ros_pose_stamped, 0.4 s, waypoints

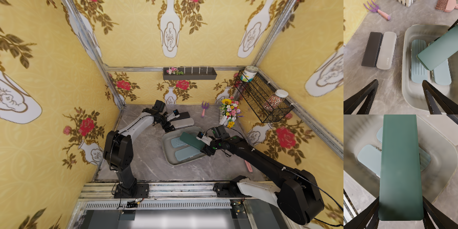R 240 -158 101, 26 41 -87, 83 -56 -1, 68. L 387 63 165, 23 -58 -78, -94 -34 -3, 89. Camera -59 61 800, 65 0 -76, 0 -100 -1
right_pose: {position: {x: 0.2398, y: -0.1581, z: 0.1010}, orientation: {x: -0.855, y: -0.454, z: -0.219, w: 0.122}}
right_gripper: {position: 0.0683}
left_pose: {position: {x: 0.3872, y: 0.0625, z: 0.1650}, orientation: {x: 0.770, y: -0.547, z: 0.275, w: 0.178}}
left_gripper: {position: 0.0886}

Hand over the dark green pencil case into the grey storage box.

right_pose: {position: {x: 0.2446, y: -0.1589, z: 0.0825}, orientation: {x: -0.954, y: -0.159, z: -0.252, w: 0.023}}
right_gripper: {position: 0.0274}
left_pose: {position: {x: 0.5118, y: 0.0720, z: 0.1139}, orientation: {x: 0.754, y: -0.559, z: 0.283, w: 0.195}}
left_gripper: {position: 0.0896}
